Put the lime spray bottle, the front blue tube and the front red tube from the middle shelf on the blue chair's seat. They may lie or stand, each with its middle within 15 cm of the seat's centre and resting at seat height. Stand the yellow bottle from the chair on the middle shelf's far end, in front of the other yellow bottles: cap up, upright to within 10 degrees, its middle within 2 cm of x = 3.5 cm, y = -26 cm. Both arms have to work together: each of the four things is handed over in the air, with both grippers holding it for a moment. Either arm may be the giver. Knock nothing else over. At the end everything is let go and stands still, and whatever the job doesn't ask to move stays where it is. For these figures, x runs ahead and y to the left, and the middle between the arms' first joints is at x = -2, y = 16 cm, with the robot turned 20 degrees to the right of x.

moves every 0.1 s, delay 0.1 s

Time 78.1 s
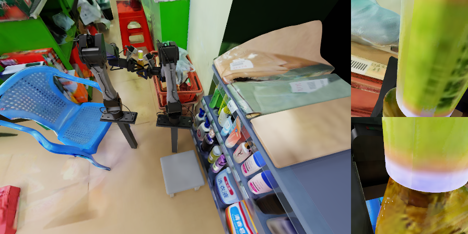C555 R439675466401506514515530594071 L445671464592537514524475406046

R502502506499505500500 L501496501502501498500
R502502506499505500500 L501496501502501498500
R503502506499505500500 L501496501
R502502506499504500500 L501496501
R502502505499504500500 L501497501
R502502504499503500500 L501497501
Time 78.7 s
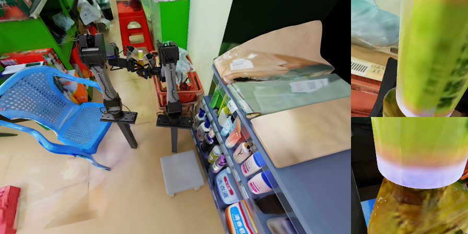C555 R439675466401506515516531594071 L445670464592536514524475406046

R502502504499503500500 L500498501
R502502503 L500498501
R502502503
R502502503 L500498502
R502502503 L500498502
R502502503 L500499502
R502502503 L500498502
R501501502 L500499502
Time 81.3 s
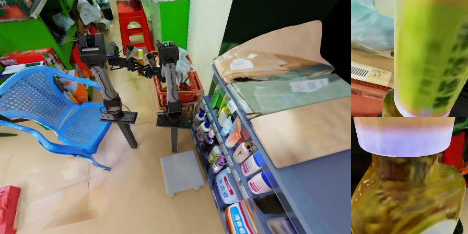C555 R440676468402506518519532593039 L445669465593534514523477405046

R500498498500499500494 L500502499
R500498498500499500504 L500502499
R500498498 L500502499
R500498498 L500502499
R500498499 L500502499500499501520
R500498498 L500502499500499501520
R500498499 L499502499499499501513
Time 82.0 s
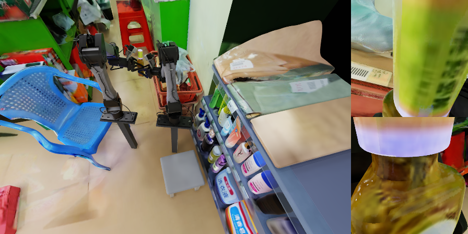C555 R440677467402506518519533593039 L445669465593534514523477405064

R500497499 L499502498
R500497499 L499502498
R500497499 L499502498
R500497499 L493500497
R500497499 L486497495
R500497499 L479494495
R500496500 L473492496501500501500
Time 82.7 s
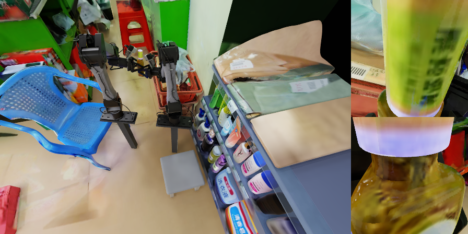C555 R440677467402507518520533592039 L443668463593534513522476406065

R503494501502502500500 L471489488502498501511
R505492502502505500500 L471486477502495501511
R508489502502509499500 L483483463502494500506
R510484503503512499500 L494479455503494500500
R509481505505510500500 L502483463503496500500
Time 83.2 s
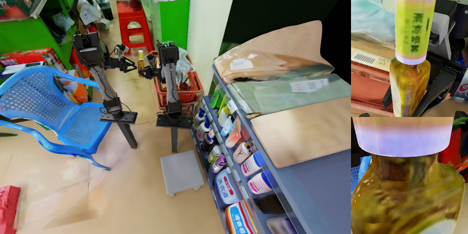C555 R442677467404508525526534590039 L435663454592535520529479407076

R511481507504512499500 L510487468503498499500
R515483507503515499500 L516492469
R513484506503513499500 L514494475
R517484507502517499500 L520492483503503497500
R520487508500520499500 L526494488503506496500
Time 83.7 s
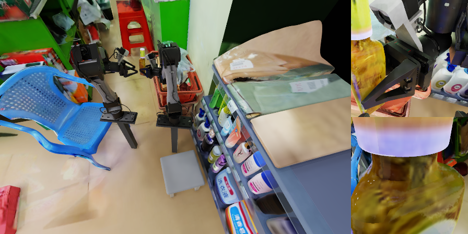C555 R445673467408510537539531587039 L439660445592534521529480407076

R525488506498524498500 L531497489502508496500
R528485508498527498500 L531495493504508496500
R531486509499528498500 L524492500505506496500
R532488509498529498500 L520493502504505496500
R533491508497529498500 L514493504504503497500
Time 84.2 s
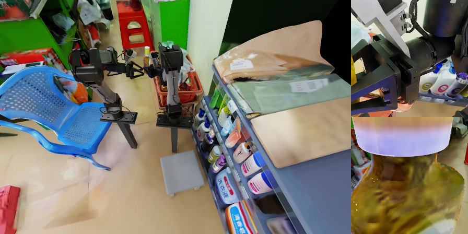C555 R456671467426516565567533567039 L451661440595531508516477404076

R534492506497529499500 L512494503504502497500
R533491504498529499500 L507495502504501497500
R534492502498529499500 L503495501504500498500
R535493501498529499500 L501494502505500498500
R537492500499530499500 L500495501504500498500
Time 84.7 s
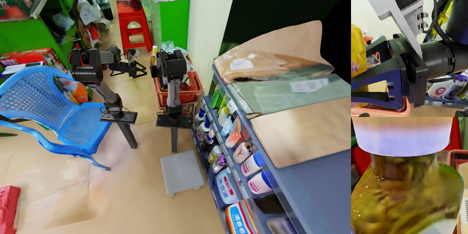C555 R468670466453522585586533539039 L454661441595530507514477404076

R539493499499530499500 L500495500505500498500
R540494497499530499500 L500495500504500499500
R541494496499531499500 L500495500504500499500
R542495494499531499500 L500496500504500499500
R542496491499531499500 L500495500504500499500
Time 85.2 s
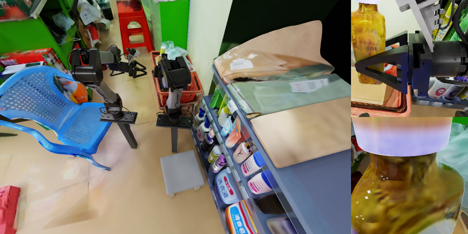C555 R479670464481527594594531510039 L454661441595530507514477404076

R544497489499531499500 L500496500504500499500
R544497487499531499500 L500495500504500499500
R544497486499531499500 L500495500504500499500
R544497483500531498500 L500495500504500499500
R544497482500531498500 L500495500504500499500
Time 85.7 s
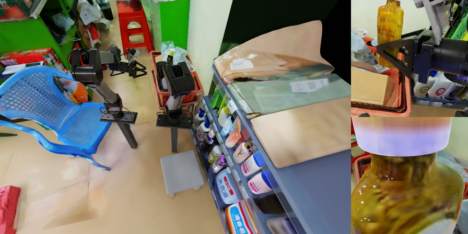C555 R492671459515531594593528476039 L454661441595530507514477404076

R544497480500531497500 L500495500504500499500
R544497478500532497500 L500496500504500499500
R544495477501532496500 L500497500503500499500
R543493476502532496500
R543491476502532495500
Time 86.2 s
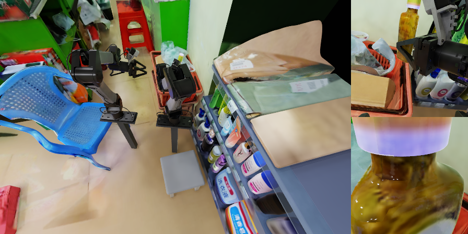C555 R506674450547534581581521445039 L454659441595529507513480403076

R543490476503532494500
R543490475503532493500
R544492473502532492500
R544495471501532492500
R543496469501532491500
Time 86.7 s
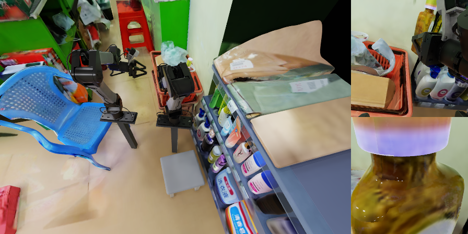C555 R521675440575531558556517419039 L454660441596529507513480403076

R542497468501532490500
R541497468500531489500
R539497468500529489500
R536495469501528489500
R532496472500525490500
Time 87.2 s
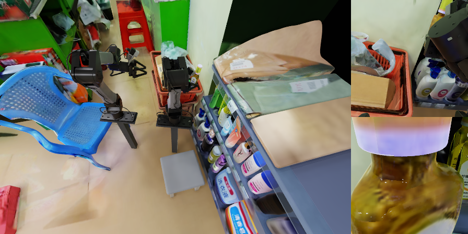C555 R534678430591527531529512405039 L454659441596528507513480403076

R527496476500521490500
R519494481499516491500
R516493486499513492500
R515493489500511493500
R515493490500510494500
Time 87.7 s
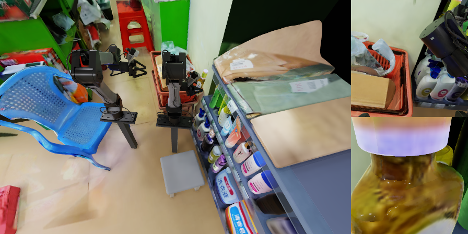C555 R541681424596525514512510401039 L454659441596528507513480403076

R513492493500508494500
R511494493498507495500
R510496492496506495500
R509498491495506496500
R508499491495505496500
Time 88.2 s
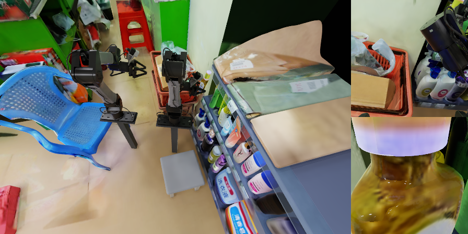C555 R545680424597523509506514401039 L454659441596528507513480403076

R508500491494504497500
R506500491494503497500
R504499492494503497500
R502500494494502498500
R501500494495502498500
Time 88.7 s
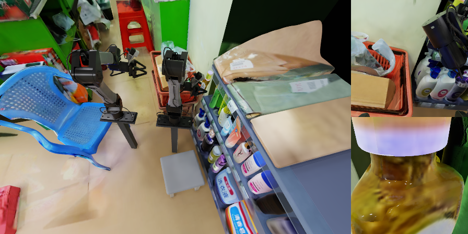C555 R546680423597523507504513401039 L454659441596528507513480403076

R501500494495502498500
R501500494495502498500
R501500494495502498500
R501500494495502498500
R501500494495502498500
R501499494495502498500
R501498494496502498500
R501498495497502498500
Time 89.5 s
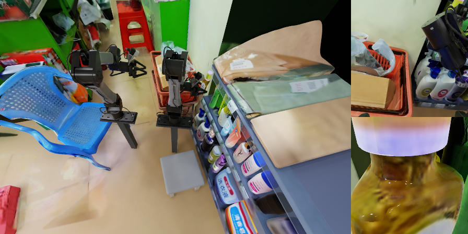C555 R546681423597522507504511401039 L454659441596528507513480403076

R501499495497502498500
R501499495498502498500
R501499496498502498500
R501498496
R501498496
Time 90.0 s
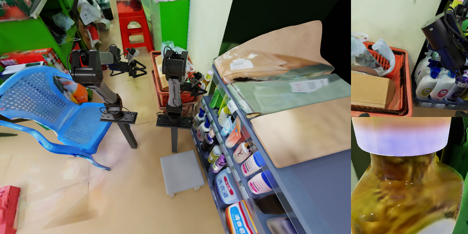C555 R546681422597522506504510401039 L454659441596528507513480403076

R501497496
R501497496
R501497497
R501497497
R501497496
R501497497
R501497497
R501497497
R504498495499503498500
R506499494499504498500
R508500494500504498500
R508500495501504498500
R507499496501503498500
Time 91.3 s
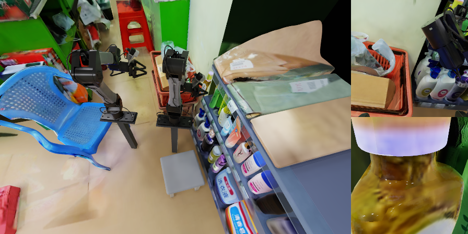C555 R549682420598521501500507400039 L454659441596528507513480403076

R507498497502503497500
R507498497502503497500
R508499497502503497500
R508498497503504497500
R506497499503503497500
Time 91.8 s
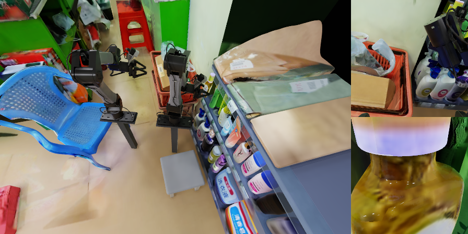C555 R552683418598520497496506400039 L454659441596528507513480403076

R505497499503503497500
R506498498503503497500
R508500497503504497500
R508500497503504498500
R507500498503504497500
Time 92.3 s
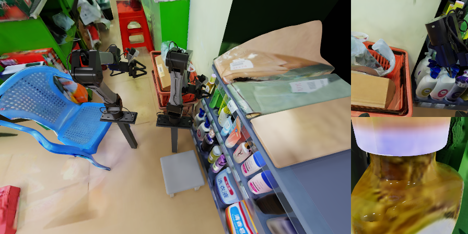C555 R554684417598518493492505400039 L454659441596528507513480403076

R506500499503504497500
R506502499503504497500
R506500500504503497500
R505500502505502497500
R503502503505502497500
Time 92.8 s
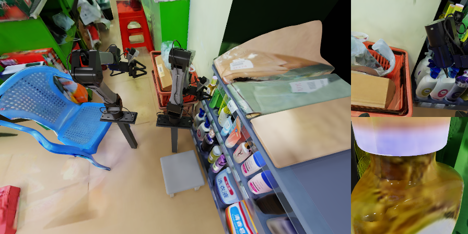C555 R556686415598517489488504401039 L454659441596528507513480403076

R502503504505501498500
R502504504505501498500
R502503505506501498500
R503504505506501498500
R503504505506501498500
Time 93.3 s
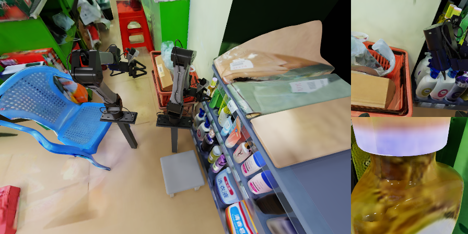C555 R556689415598515487486503401039 L454659441596528507513480403076

R502506505506500498500
R502509505504499500500
R501511506503498501500
R500500500500500500500
R500500500500500500500
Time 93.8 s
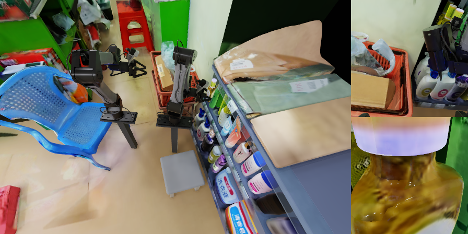C555 R556689415598512484483508402039 L454659441596528507513480403076

hold
hold
R500500501500499501514
R500501500500499501510
R500501501500499501506
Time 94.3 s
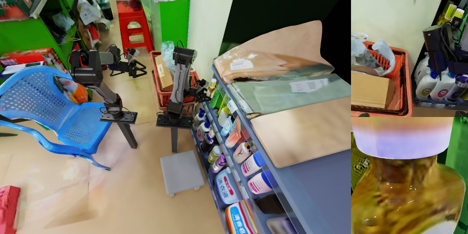C555 R556689415598512484483508402050 L454659441596528507513480403076

hold
hold
hold
R501501505500499501516
R502501509500499501516
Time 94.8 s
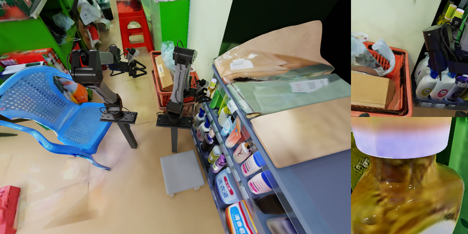C555 R556689414598512484483508402056 L454659441596528507513480403076

R499500510500498501509
R495499509501496501500
R492499507501494501500
R489499507502493501500
R486499504500492502500
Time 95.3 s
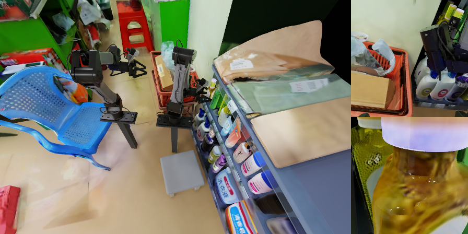C555 R555690416598512486486504401064 L454659441596528507513480403076

R484498503500491503500
R483497502500490504500
R483498502499491505500
R484499502497491505500
R485500502495492506500
